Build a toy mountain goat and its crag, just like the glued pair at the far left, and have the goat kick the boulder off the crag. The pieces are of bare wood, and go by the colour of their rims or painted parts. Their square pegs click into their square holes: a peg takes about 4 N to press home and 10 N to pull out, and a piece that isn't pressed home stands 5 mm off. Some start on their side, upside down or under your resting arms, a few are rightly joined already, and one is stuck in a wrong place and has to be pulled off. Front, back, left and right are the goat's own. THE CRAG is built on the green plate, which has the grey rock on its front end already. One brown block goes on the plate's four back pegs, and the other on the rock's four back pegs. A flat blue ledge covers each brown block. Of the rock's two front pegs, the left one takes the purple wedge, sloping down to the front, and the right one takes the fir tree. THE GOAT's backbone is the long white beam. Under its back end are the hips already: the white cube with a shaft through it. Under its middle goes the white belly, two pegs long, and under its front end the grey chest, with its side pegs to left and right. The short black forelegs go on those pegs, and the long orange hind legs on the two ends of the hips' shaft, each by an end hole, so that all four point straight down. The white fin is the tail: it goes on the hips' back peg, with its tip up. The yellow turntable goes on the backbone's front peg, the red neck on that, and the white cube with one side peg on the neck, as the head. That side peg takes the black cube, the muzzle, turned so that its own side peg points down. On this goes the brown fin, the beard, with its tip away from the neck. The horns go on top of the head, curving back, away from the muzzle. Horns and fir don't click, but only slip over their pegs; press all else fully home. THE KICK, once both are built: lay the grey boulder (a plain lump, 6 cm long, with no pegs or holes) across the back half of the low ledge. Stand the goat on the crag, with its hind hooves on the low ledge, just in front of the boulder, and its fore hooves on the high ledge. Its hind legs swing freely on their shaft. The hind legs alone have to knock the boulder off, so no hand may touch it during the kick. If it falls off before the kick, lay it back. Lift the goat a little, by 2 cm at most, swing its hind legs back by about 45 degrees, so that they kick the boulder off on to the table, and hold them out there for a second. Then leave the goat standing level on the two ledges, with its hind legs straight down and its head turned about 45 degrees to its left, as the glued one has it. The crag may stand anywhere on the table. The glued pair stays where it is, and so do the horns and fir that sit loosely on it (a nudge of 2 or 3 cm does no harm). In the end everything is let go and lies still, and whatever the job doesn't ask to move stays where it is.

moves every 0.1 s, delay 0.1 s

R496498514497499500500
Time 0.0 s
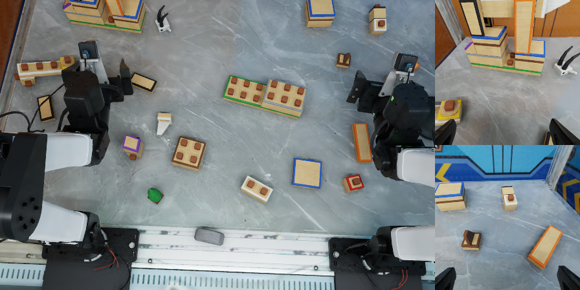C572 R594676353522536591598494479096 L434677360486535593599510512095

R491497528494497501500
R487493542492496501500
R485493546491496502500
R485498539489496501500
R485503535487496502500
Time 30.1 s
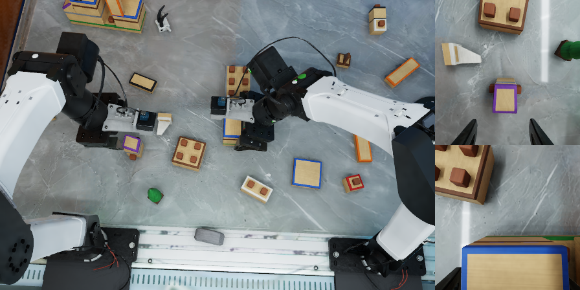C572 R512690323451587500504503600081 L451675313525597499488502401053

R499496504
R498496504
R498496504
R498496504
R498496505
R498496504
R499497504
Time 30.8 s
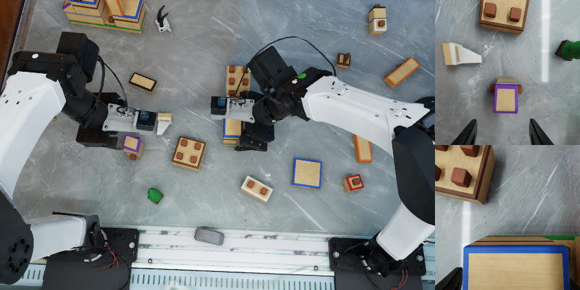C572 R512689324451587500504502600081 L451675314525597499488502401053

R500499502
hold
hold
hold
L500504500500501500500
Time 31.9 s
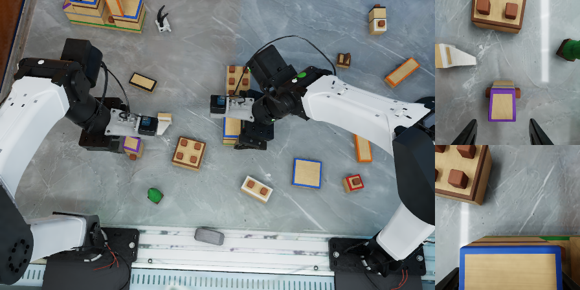C572 R512689324451587501505502600081 L451679312525597498487502401053

L504511502
L503508502
L503509501
L504510501
L504511500
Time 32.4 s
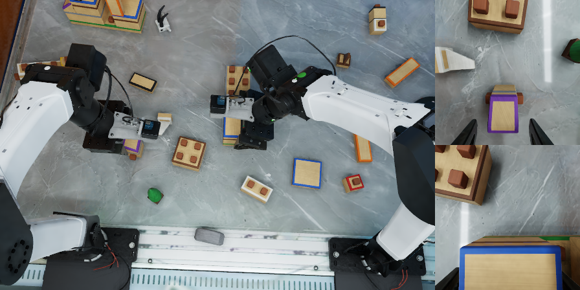C572 R512689324451587501505502600081 L452682313525597500485504401053

L504512500
L503509501
L502506501
L501504501
L501503500
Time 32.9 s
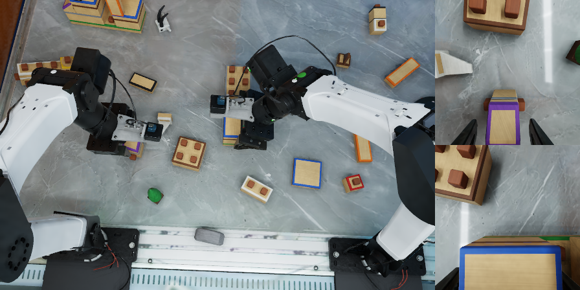C572 R512689324451587501505502600081 L453684313525597500485504401053

L501503499
L501503499
L501502499
L501502499
hold
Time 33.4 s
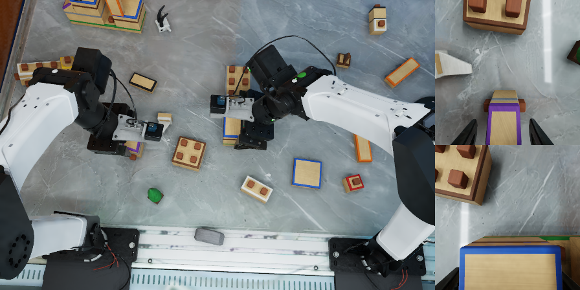C572 R512689324451587501505502600082 L453685313525597499485503401053

hold
hold
L501499500499500500460
L501499500499500500460
L501499500500500500466
L501499500500500500469
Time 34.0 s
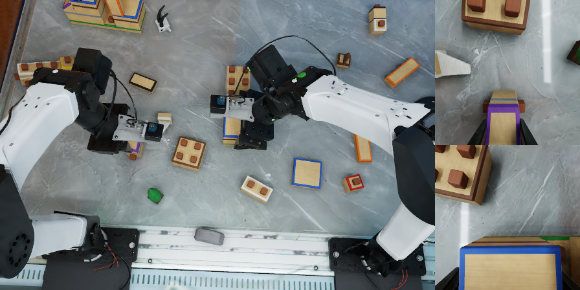C572 R512689324451587501505502600082 L453685313525597499485502401031

L501499500500500500469
L501499500500501500469
hold
hold
hold
hold
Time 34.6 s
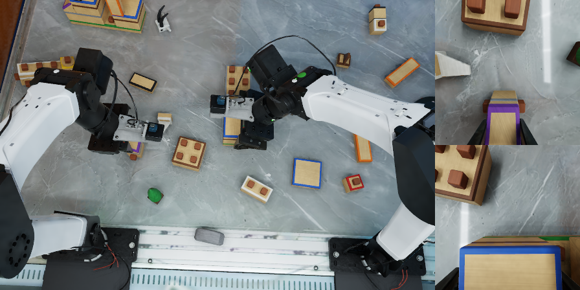C572 R512689324451587501505502600082 L453685313525597498485502401031

hold
R505492501 L500490500
R509485502 L500482501
R514476502 L506473506503499498490
R518470500 L513468510507497496490
R521464499500501504500 L523469514512495491490
R521461496500502508500 L531472518515493488490
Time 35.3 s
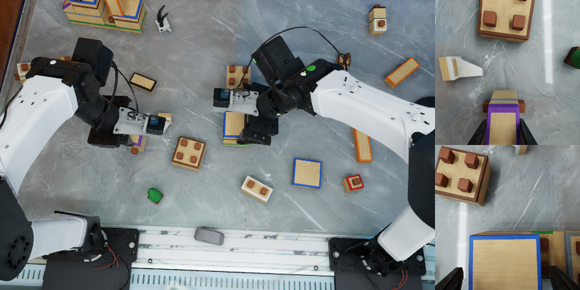C572 R515680326450586504506498600082 L457678315528596502485507401031

R516470493499501508500 L527479518514493488490
R511473490499501513500 L532477522516493485490
R508478486499501517500 L537474524517492482490
R508475484500501521500 L544467523519493479490
R505466487503501525500 L548462521519494476490
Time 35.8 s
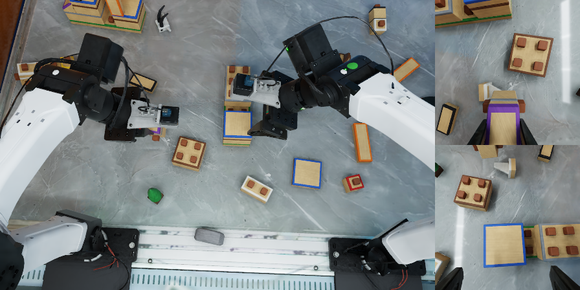C572 R519666324436576510510495599082 L470669319543588518493524403031

R502461487506499527493 L548457518517495474490
R502462486506498528493 L548454514516496472490
R504464482507497527495 L547453509515498471490
R506464479507496527500 L546453505514500470490
R509464475509494526500 L544456500513502469490
